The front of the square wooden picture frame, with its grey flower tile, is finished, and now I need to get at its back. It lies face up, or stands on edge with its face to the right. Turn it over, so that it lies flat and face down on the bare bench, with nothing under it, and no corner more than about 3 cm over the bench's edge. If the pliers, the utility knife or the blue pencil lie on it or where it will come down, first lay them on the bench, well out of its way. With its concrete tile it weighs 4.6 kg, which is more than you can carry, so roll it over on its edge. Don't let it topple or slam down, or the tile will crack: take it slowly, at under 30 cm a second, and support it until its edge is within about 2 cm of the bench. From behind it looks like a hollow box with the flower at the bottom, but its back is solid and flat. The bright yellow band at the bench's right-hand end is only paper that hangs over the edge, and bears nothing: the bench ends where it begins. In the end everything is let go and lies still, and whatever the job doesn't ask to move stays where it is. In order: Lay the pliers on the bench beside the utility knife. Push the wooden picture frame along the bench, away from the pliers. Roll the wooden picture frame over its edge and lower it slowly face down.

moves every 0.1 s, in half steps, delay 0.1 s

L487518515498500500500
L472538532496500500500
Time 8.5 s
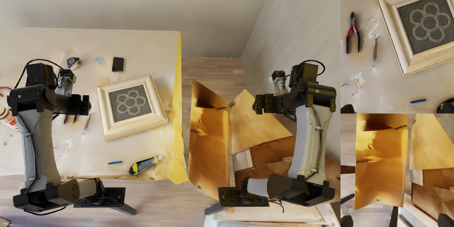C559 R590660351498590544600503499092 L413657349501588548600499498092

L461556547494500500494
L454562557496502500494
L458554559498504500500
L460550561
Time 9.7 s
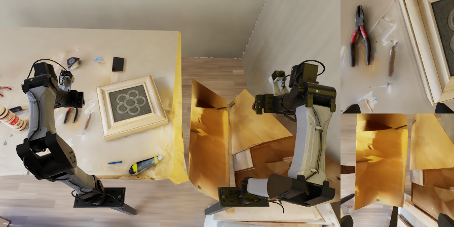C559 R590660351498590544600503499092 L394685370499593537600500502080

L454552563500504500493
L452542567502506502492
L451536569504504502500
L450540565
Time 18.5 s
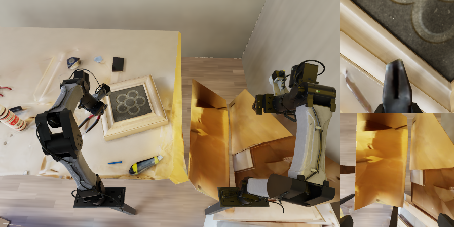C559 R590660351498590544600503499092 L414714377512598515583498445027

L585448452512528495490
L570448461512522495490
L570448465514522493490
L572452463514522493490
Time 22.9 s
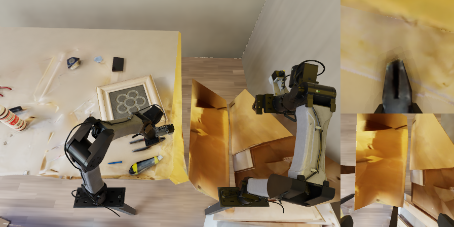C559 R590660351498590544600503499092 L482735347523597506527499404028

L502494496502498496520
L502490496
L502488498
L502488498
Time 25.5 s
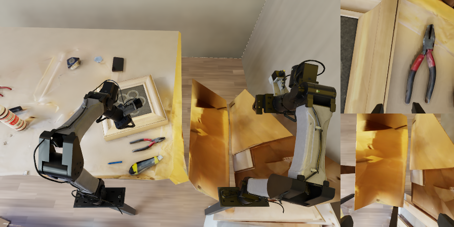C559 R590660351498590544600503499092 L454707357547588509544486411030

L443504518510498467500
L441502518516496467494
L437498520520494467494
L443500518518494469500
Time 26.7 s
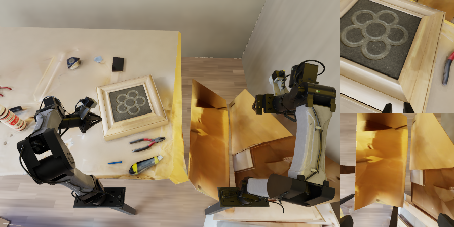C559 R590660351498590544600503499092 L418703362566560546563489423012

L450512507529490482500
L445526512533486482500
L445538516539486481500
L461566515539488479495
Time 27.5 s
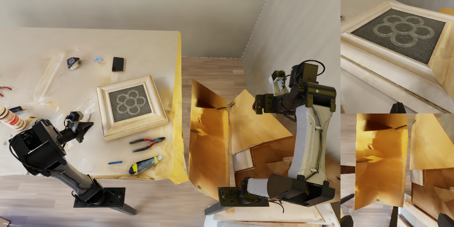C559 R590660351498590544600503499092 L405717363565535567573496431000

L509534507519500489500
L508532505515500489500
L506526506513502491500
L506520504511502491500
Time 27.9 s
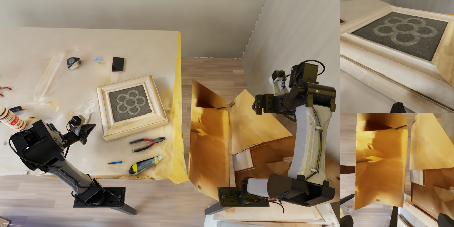C559 R590660351498590544600503499092 L406722363565528571574499432000

L510518501509504491500
L514520497507504489500
L516522495507504489500
L518524493505504490500
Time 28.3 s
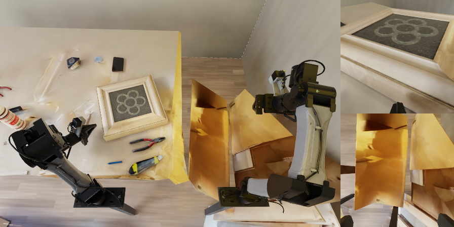C559 R590660351498590544600503499092 L407724363566524572574501432000

L514518495503504490500
L510512497503504492500
L508508497503502492500
L510510497501502492500
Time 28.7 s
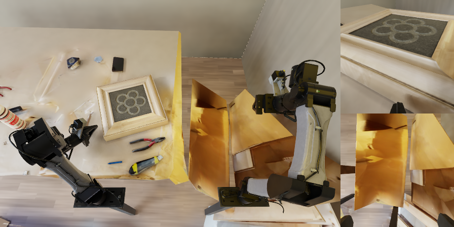C559 R590660351498590544600503499092 L407725363566522572573501432000

L510510495499504492500
L510510497499504492500
L508508497500504494500
L504504500
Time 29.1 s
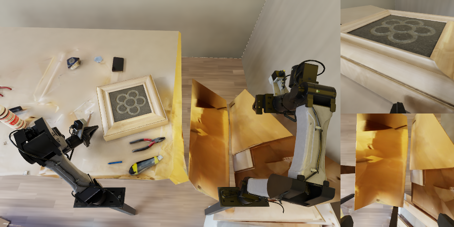C559 R590660351498590544600503499092 L408726363567520571573499432000

hold
hold
L498498502
L496498502
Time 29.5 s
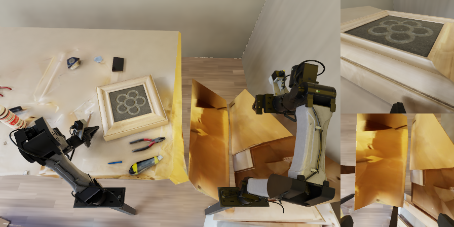C559 R590660351498590544600503499092 L409726362568519571572498431000

L496500502
hold
hold
hold
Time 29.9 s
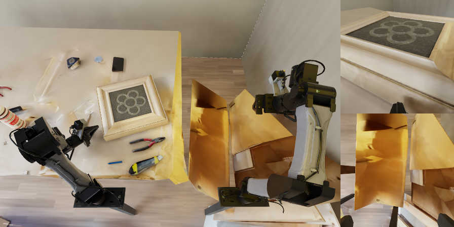C559 R590660351498590544600503499092 L409726363568519571572500431000

hold
L510506501
L518508505
L526512506
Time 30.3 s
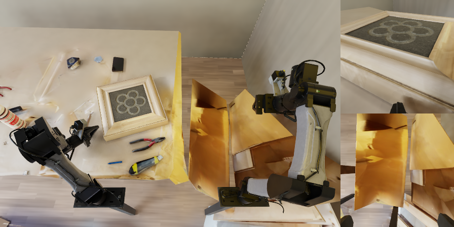C559 R590660351498590544600503499092 L409726363568519571572500431000

L526514506
L519510509
L517506511500494504500
L539504515498496504500
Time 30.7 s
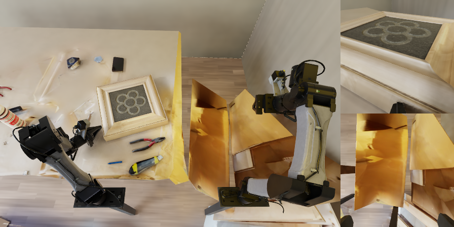C559 R590660351498590544600503499092 L412727363569518570572498430000

L563504520
L580502531498504504500
L500500500500500500500
L500500500
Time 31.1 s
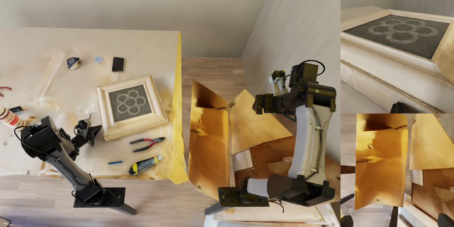C559 R590660351498590544600503499092 L412728365565519574575499434000

L499498488
L499498488
L499496490
L498496494
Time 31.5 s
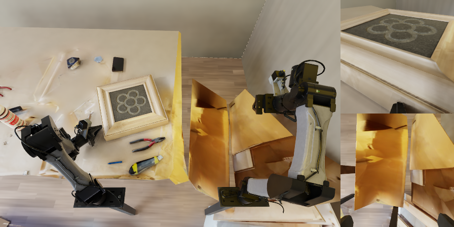C559 R590660351498590544600503499092 L412729365566519573574499433000

L498496496
L496496496
L498496496
L498496498
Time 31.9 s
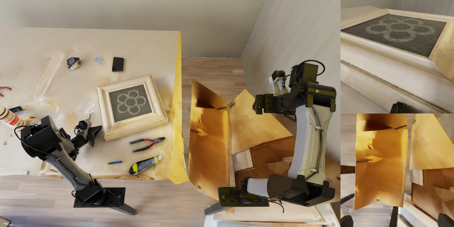C559 R590660351498590544600503499092 L412729364567519572574498432000

L496496498
L496496498
L498496498
hold
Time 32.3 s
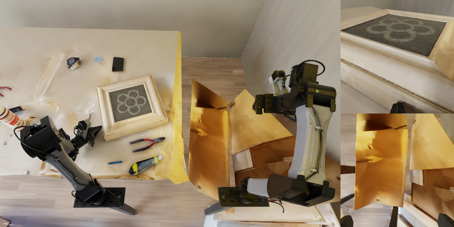C559 R590660351498590544600503499092 L412729364567518572574498433000

hold
hold
hold
hold
hold
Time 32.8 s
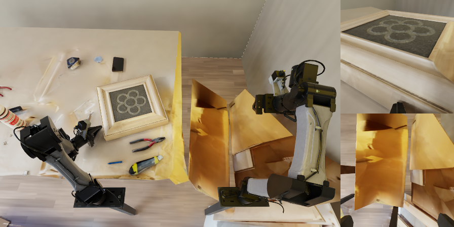C559 R590660351498590544600503499092 L412728364566518573574499433000

hold
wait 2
L506500502500504500500
L512500503500510500500
L516498503500516500500
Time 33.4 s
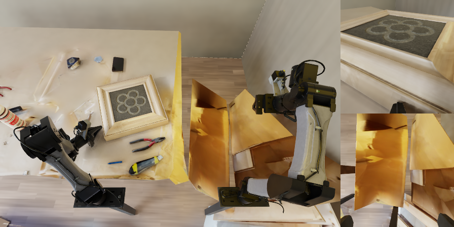C559 R590660351498590544600503499092 L412728363567518572574498432000

L518494507502518500500
L521492509504520498500
L522494503504518498500
L522494503504514496500
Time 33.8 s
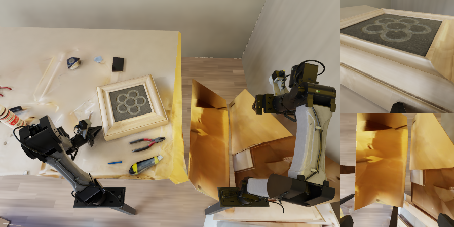C559 R590660351498590544600503499092 L413728364570519569571499429000

L522494503504512496500
L522494503502512496500
L522494503502512496500
L522494503502510496500
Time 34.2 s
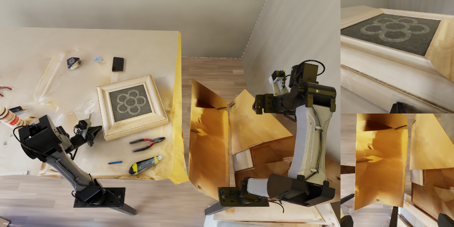C559 R590660351498590544600503499092 L413728364570520568570499428000

L522494503502510494500
L522494503502510494500
L520494503502510494500
L520494503502510494500
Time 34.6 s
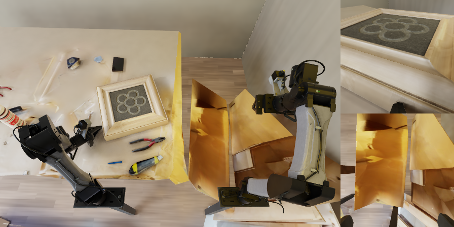C559 R590660351498590544600503499092 L413728364571520568569499428000

L520494503502510494500
L520494503502508494500
L520494503502508494500
L520494503502508496500
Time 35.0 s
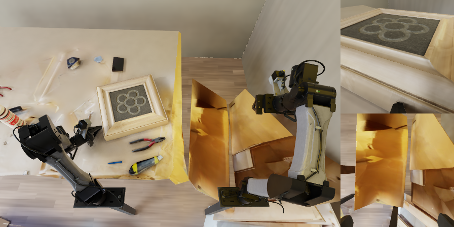C559 R590660351498590544600503499092 L413728364571520568569499428000

L520494501502508496500
L520494501504508496500
L520494503502508496500
L520494501502508494500
L520494503502508496500
L520494503504508496500
L520494503504508496500
L520494503504508496500
L520496501502508494500
L520496501502508494500
L520494501502508494500
L520494503504508496500
L520494503504508496500
L520494501502508496500
L520496501502508494500
L550490501504518494500
L580486501505528492500
L604482499507536489500
L623484518508536493500
L500500500500500500500
L500500500500500500500
